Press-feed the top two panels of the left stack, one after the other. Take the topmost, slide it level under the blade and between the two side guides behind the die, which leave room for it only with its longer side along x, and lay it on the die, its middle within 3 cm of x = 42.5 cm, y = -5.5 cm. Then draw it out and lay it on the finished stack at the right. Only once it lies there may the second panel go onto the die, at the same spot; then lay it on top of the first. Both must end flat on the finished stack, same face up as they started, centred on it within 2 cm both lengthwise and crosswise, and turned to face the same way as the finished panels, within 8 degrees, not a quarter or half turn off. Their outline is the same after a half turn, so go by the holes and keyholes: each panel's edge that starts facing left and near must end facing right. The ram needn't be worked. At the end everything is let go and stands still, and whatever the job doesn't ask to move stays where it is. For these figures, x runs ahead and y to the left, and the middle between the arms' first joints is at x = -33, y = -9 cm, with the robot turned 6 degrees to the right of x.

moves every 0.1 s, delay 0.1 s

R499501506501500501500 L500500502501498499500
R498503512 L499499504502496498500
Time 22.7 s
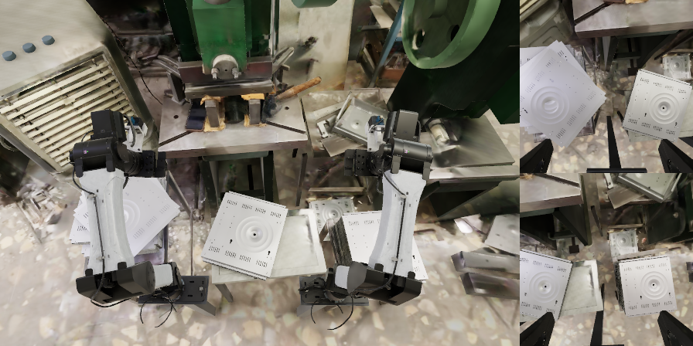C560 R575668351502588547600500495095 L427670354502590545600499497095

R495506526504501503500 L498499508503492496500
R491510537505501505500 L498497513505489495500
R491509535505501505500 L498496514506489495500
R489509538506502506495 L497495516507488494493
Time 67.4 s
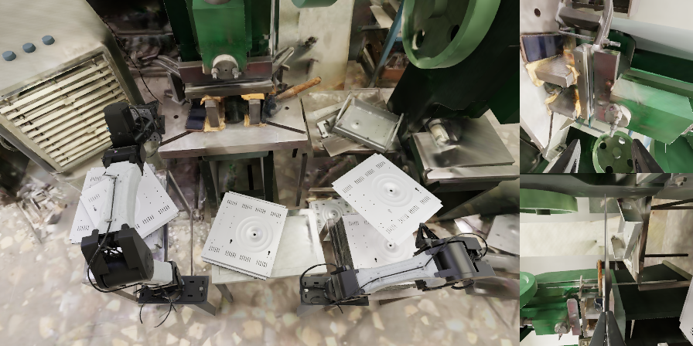C560 R646740333505506600500600494003 L429663401516533593490407534047

R485526473503502502498 L479479478496487507500
R484529469504504502498 L476478474495486507500
R483523476504502502498 L481478478497489507500
R482520475504502500498 L485480481498491506500
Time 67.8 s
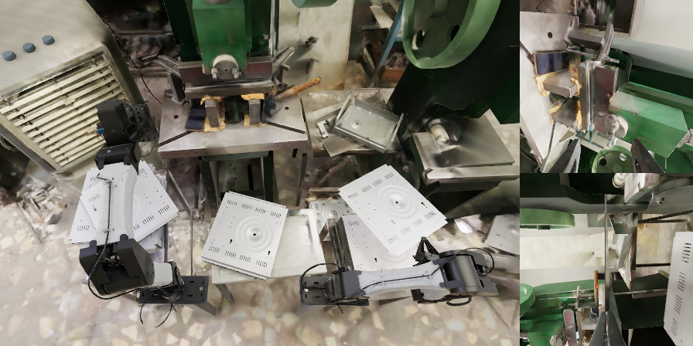C560 R648749321518507598498600493003 L422658396503538592489408538047

R481519475504502499498 L489484483498493506500
R479523470504504500498 L489486484498493505500
R478520478504502501498 L491484486500495505500
R475519479504502500498 L494482488501496504500
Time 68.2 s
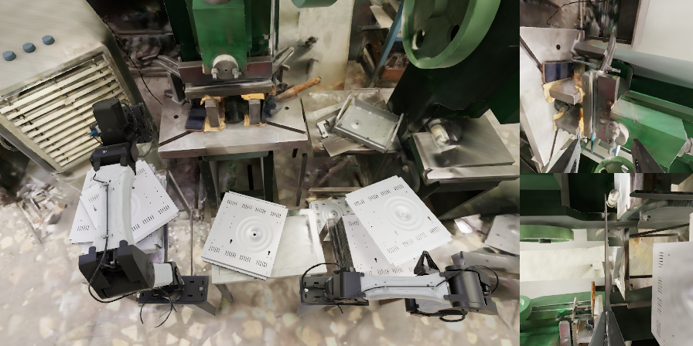C560 R649755310530507595497600493003 L420658393497542591489410541047

R473519479504503499498 L496482490502498504500
R471524475505504500498 L497482492503498504500
R472519481505502500498 L498483493503499504500
R471518482505503499498 L498483493503499504500
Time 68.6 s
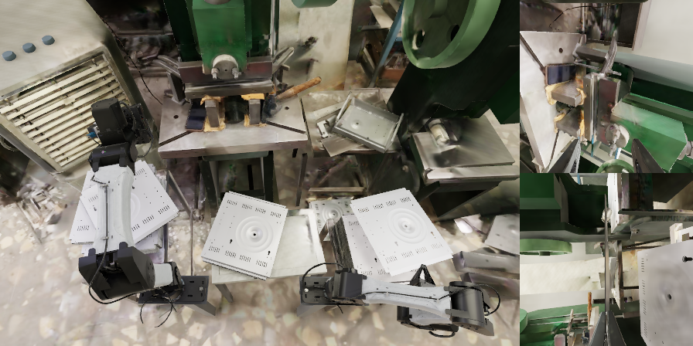C560 R648761301540508591496600493003 L419658392495543590489410542047

R470517483505503498498 L499484494503499503500
R466522482506505499498 L499489496502499502500
R465528484506504499498 L500497498
R466530489506503498498 L500503500
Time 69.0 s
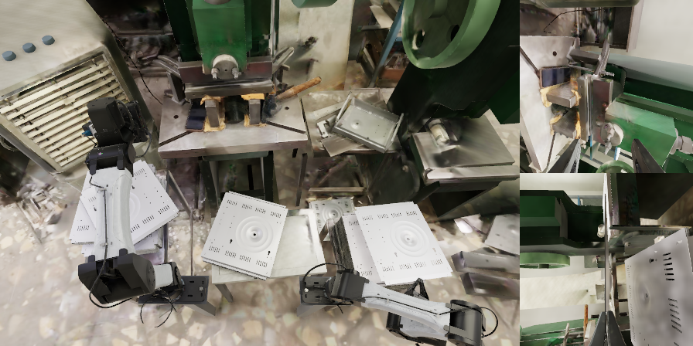C560 R644770290554509584494600493003 L419653391493539592491408539047

R471522499505499497498 L501504501
R472522507505496497498 L501503501
R473522513506493497498 L501503501
R473523515507493498498 L501502501
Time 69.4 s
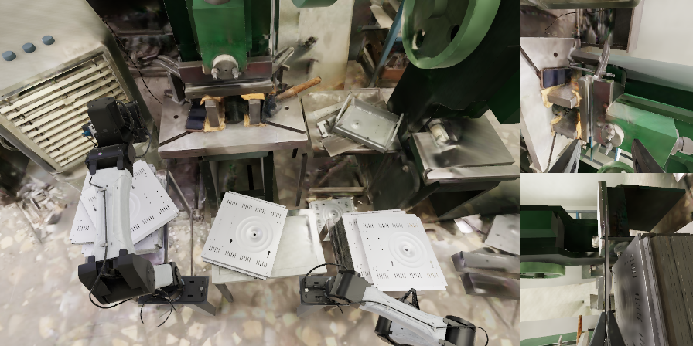C560 R642779285559510580497599490003 L419653390493540592491408539047

R472521516508493500498 L501502501
R472516517508493500498 L501503501
R473515517508493500498 L500502501
R474514517507494500498 L500502501
